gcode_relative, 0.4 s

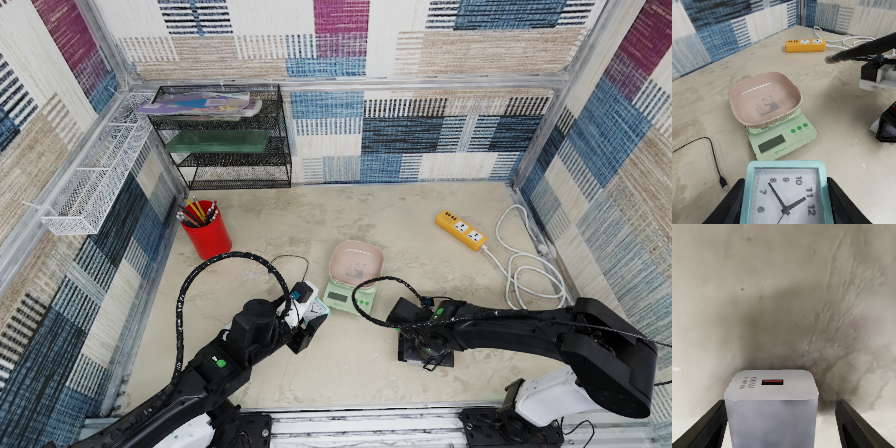R 157 -141 20, 17 -4 -98, -15 -99 2, 76. L 211 112 159, 65 -63 -42, -72 -70 -5, 55. Camera -140 62 875, 64 -1 -77, -3 -100 -1

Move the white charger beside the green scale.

T1 G91 G1 X0.0 Y0.0 Z0.6 A0.1 B-0.2 C0.2 S65.2
T2 G91 G1 X29.1 Y75.7 Z78.8 A-0.9 B-4.0 C24.3 S40.7
